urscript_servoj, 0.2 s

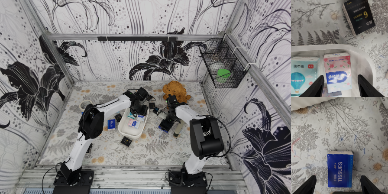R joints 12 96 59 -42 -11 -45, 308 -208 59, 14 23 -96, 85 -53 0, 75. L joints -41 134 115 -52 3 -25, 392 -51 58, 21 -23 -95, -31 -94 15, 58. Camera -142 -84 888, 63 1 -77, 1 -100 0
servoj([0.2025, 1.6716, 1.0242, -0.7366, -0.1948, -0.7856]) # right
rq_move(43) # right
servoj([-0.7241, 2.3473, 2.0000, -0.9115, 0.0515, -0.4381]) # left
rq_move(92) # left

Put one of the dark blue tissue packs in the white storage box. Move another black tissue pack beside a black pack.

rq_move(40) # right
servoj([-0.7281, 2.3773, 1.9989, -0.9167, 0.0457, -0.4490]) # left
rq_move(89) # left
